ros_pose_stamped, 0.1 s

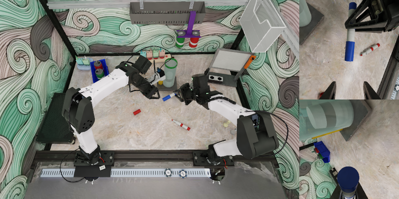R 326 -127 121, 49 59 -64, -54 -38 -75, 17. L 286 -15 169, -1 -57 -82, -81 -48 35, 41. Camera -157 2 876, 51 2 -86, 0 -100 -2
right_pose: {position: {x: 0.3257, y: -0.1273, z: 0.1209}, orientation: {x: -0.823, y: 0.381, z: -0.106, w: 0.409}}
right_gripper: {position: 0.0173}
left_pose: {position: {x: 0.2863, y: -0.0150, z: 0.1689}, orientation: {x: 0.849, y: -0.434, z: 0.132, w: 0.271}}
left_gripper: {position: 0.0411}

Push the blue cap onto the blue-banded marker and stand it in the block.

right_pose: {position: {x: 0.3403, y: -0.1542, z: 0.1285}, orientation: {x: -0.839, y: 0.358, z: -0.168, w: 0.374}}
right_gripper: {position: 0.0000}
left_pose: {position: {x: 0.2881, y: -0.0179, z: 0.1714}, orientation: {x: 0.846, y: -0.438, z: 0.134, w: 0.272}}
left_gripper: {position: 0.0419}
